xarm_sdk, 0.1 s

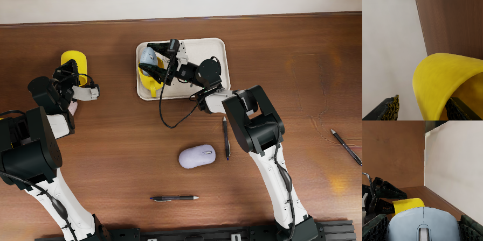R 505 115 156, 31 92 22, 95 -32 1, 60. L 517 357 80, 94 -11 -31, -28 25 -93, 39. Camera 24 31 907, 35 -1 -94, -3 -100 -1
right.set_servo_cartesian([505.5, 114.5, 156.4, 3.2, -77.2, -111.7])
right.set_gripper_position(584)
left.set_servo_cartesian([517.4, 357.0, 79.7, -108.8, 12.0, -100.4])
left.set_gripper_position(374)

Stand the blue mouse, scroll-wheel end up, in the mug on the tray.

right.set_servo_cartesian([507.3, 114.3, 127.2, -6.5, -79.2, -102.2])
right.set_gripper_position(385)
left.set_servo_cartesian([517.5, 357.0, 78.5, -109.2, 11.9, -100.5])
left.set_gripper_position(265)
